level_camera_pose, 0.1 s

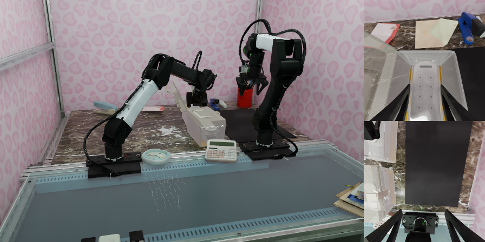R 305 326 1336, -6 97 22, 96 0 28, 80. L 65 441 1529, -13 69 71, 99 2 16, 55. Camera 520, 0 32 95, 100 0 0
R576581584494597522596500528080 L516610632487569571599502516055

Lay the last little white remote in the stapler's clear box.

R576581584494597522596500529080 L517611632488572568599503515070
